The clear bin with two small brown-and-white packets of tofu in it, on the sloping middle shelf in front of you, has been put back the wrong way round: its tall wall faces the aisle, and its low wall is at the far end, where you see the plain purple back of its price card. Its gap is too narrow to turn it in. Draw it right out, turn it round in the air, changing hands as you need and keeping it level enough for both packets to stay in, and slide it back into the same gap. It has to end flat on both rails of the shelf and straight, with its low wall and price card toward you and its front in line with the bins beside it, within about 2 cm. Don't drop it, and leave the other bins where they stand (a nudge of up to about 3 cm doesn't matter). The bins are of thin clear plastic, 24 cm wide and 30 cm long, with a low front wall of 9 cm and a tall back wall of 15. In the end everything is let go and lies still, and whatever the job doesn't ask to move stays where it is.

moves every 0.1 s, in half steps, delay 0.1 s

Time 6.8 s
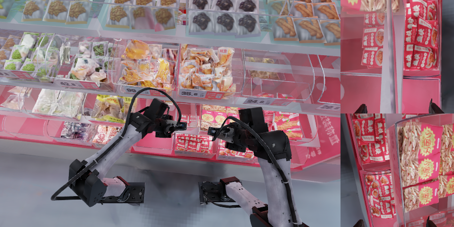C558 R562660325491587549519454586053 L508682345555578530497537407052

L483514508498494504500
L486512505498496504500
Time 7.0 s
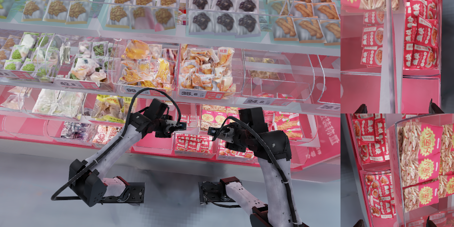C558 R562660325491587549519454586053 L507683346554579530497537407052

L492506505
L494504503
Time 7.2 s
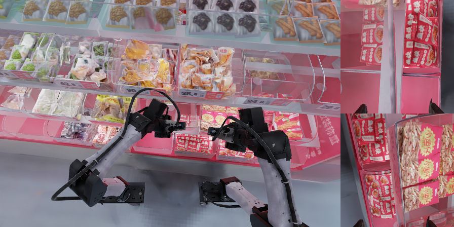C558 R562660325491587549519454587053 L506683346554579530498537407052

L496504502
L498504500
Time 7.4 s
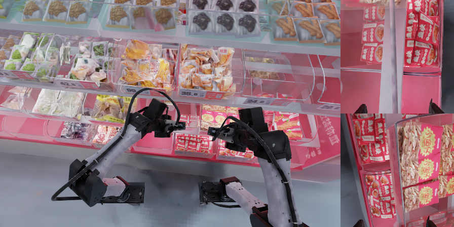C558 R562660325491587549519454587053 L506683346553579530498537407052

L498504500
hold
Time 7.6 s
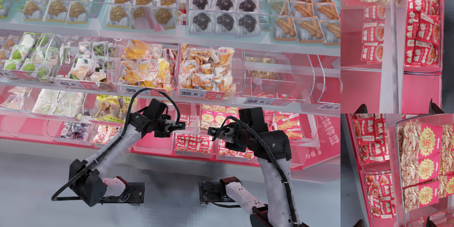C558 R562660325491587549519454587053 L506683346553579530498537407052

hold
L500502498500500500460
L500500498500500500460
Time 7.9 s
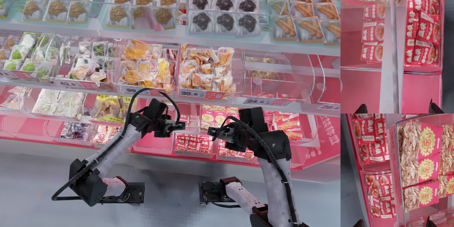C558 R562660325491587549519454587053 L506683346553579530498537407030

L500500498500500500470
L502498500500500500487
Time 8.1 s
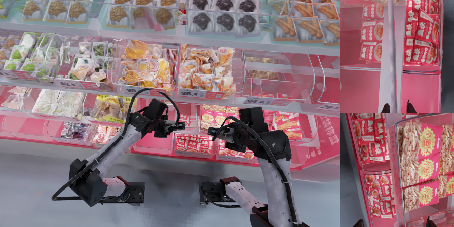C558 R562660325491587549519454587053 L505684346552580530499537407004

hold
hold
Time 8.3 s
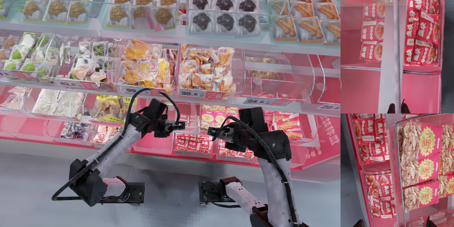C558 R562660325491587549519454587053 L505684346552580530499536407004

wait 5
R494504499500494500500 L502480502508500499497
R487508495500490498500 L502464502514500497497
R479512490500482496500 L497458488516498497497
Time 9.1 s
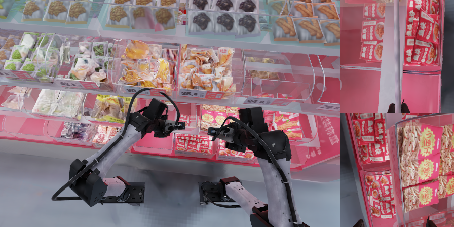C558 R560660325489587549516453587053 L505684346552580530499536407004

R474518484497476494500 L491450473518500494497
R474524480495474492500 L483452447518502494497
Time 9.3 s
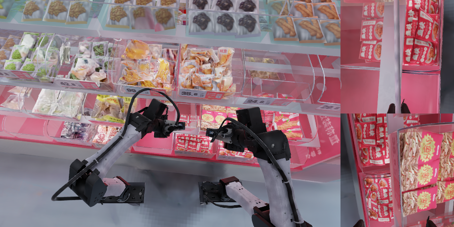C558 R559660325487586549512453587053 L505684344552580530498536407004

R472528479495470492500 L476454432518502494497
R480526482495476492500 L481454448517502492497
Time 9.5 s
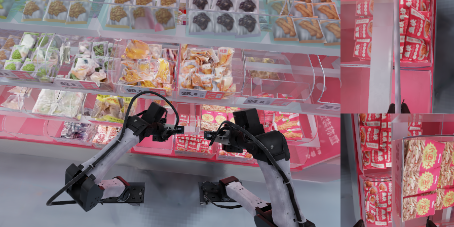C558 R555661323484587547503453588053 L502684336551582527495534406004

R482524482495478492500 L481454450517502490497
R478522480495476494500 L481456450519502488497
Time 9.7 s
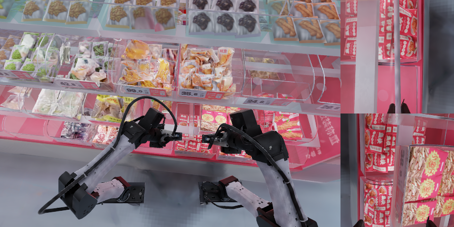C558 R554662322482587546498453588053 L500685331550583526494533406004

R476524478495474494500 L476456438519502488497
R475522474495472494500 L476454436519504486497
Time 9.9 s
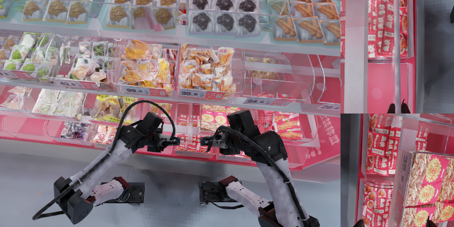C558 R551662321480587544491454588053 L497686323550584523492531405004

R473520474495472494500 L478450440521504484497
R473520472495472494500 L479450444523502484497
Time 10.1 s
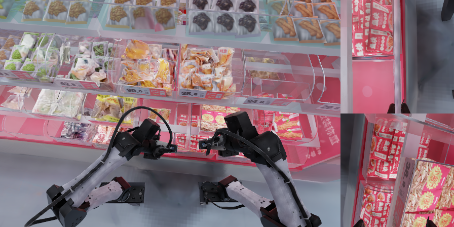C558 R549662319477587543485453587053 L494686316550584520489530405004

R473518470495472494500 L479450444522504482497
R475516468495470494500 L475452446522504482497
